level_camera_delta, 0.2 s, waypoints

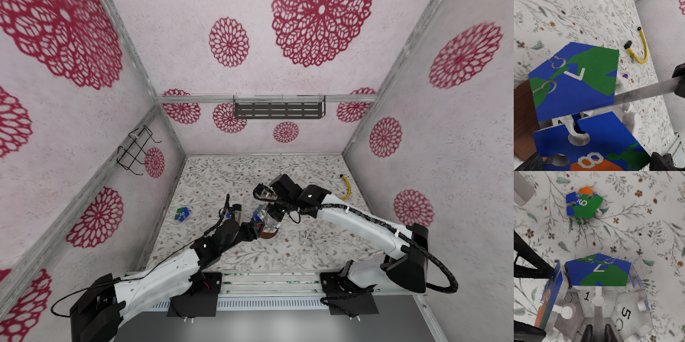R 47 604 296, -46 85 27, 51 1 86, 10. L -3 664 252, 69 46 56, 66 -72 -22, 76. Camera 799, 0 77 64, 100 0 0

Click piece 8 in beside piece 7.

R512521489492501491490 L502498501501500499459
